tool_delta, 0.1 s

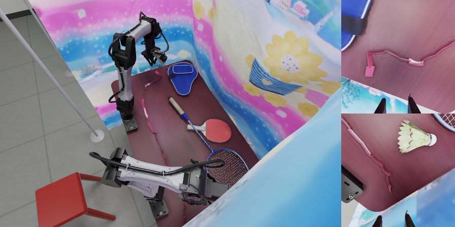R 84 781 108, 6 100 0, 97 -6 -25, 22. L -110 798 864, 5 99 -14, -63 -8 -77, 22. Camera 956, 0 85 53, 100 0 0

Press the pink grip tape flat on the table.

R498502497499498501501 L501495483507501498499
